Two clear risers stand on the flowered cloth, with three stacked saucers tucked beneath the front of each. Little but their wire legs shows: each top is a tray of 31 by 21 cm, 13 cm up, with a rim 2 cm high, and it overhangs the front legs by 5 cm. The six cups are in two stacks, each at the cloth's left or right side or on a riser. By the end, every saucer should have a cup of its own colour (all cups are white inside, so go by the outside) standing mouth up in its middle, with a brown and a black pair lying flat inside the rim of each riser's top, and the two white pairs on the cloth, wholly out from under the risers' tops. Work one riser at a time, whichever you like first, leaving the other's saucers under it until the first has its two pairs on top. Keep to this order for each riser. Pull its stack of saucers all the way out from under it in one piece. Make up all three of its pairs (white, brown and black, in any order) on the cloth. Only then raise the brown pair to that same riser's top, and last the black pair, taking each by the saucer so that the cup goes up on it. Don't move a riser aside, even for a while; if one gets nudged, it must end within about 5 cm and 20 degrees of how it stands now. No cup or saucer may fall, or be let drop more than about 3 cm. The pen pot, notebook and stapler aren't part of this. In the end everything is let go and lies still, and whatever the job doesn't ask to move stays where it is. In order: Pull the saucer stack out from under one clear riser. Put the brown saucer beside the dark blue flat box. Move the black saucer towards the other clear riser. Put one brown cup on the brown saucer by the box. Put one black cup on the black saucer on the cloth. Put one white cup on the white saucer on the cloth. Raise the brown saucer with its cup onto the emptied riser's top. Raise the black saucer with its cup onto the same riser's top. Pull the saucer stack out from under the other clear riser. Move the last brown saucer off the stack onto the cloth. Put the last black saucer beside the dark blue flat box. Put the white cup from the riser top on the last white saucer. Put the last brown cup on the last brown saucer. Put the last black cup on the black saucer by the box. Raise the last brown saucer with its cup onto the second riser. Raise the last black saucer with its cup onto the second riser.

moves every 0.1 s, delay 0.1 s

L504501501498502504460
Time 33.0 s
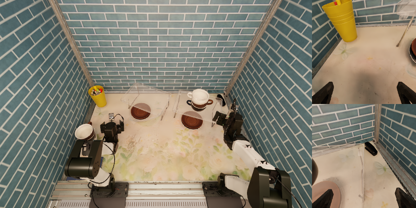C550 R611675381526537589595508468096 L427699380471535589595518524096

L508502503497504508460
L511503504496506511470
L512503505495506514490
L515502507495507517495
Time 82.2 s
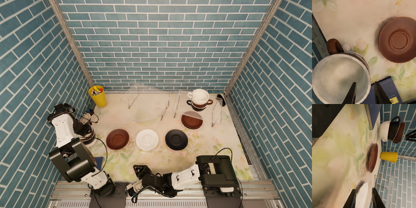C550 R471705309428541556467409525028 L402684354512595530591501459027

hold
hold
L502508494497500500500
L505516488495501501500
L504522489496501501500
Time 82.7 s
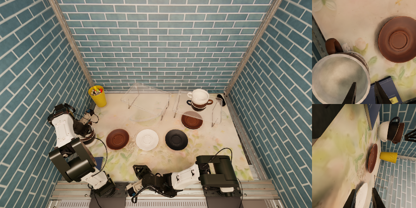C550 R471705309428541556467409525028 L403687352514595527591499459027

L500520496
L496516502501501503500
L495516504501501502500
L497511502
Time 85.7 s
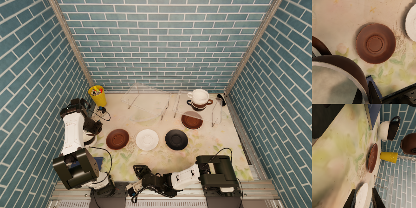C550 R471705309428541556467409525028 L422678352515596524590497456009

L526501518512498503492
L523505522514498503492
L519508526516497504492
L518509527516497503492
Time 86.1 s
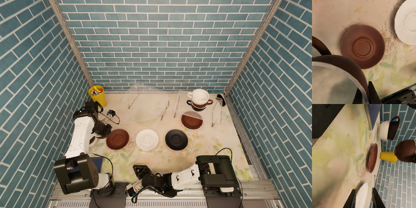C550 R471705309428541556467409525028 L434685350516596521588495454009

L519511527516498503492
L519511528516498502492
L518510528517498502492
L518510527516499501492
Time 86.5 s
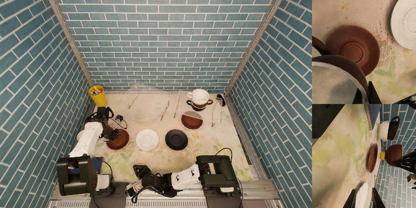C550 R471705309428541556467409525028 L442695349516597520588496452009

L517507526516499501492
L513501527515499500492
L507500526514498501492
L500500525513498501492
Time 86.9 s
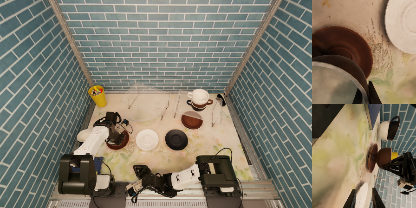C550 R471705309428541556467409525028 L448703348516597520587496450009

L498502523511498502492
L498501521510499502492
L498499522510499501492
L499497524511499500492
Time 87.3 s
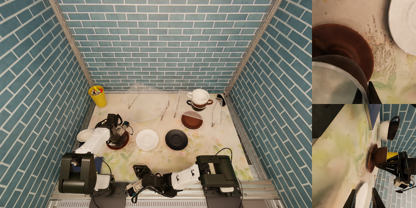C550 R471705309428541556467409525028 L448707348514597520587497451009

L500496525512499500492
L501496524511499499492
L501496521510499499492
L502497517507499499492
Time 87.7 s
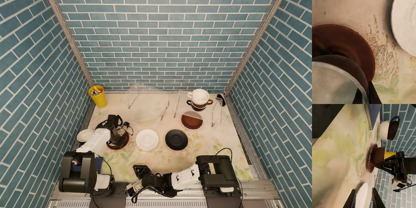C550 R471705309428541556467409525028 L448709348514597521587498451009

L502496515507499499492
L501496514506499499492
L501496514506499499492
L501496514506499499492
L502496514506499499492
L502496514506499499492
L501496514506500499492
